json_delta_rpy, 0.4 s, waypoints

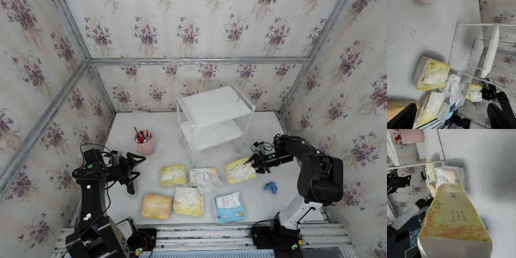R 263 -209 124, -4 86 -51, -9 -51 -85, 38. L 249 280 170, 54 -64 -55, 37 -41 83, 86. Camera -126 58 874, 64 -2 -77, -2 -100 1

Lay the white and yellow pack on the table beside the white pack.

{"right": {"position": {"x": 7.3, "y": -2.1, "z": -45.7}, "rotation": {"roll": -1.1, "pitch": -4.9, "yaw": 3.2}, "grip": 0.23}, "left": {"position": {"x": 0.0, "y": 0.0, "z": 0.1}, "rotation": {"roll": 0.0, "pitch": -0.1, "yaw": 0.0}}}
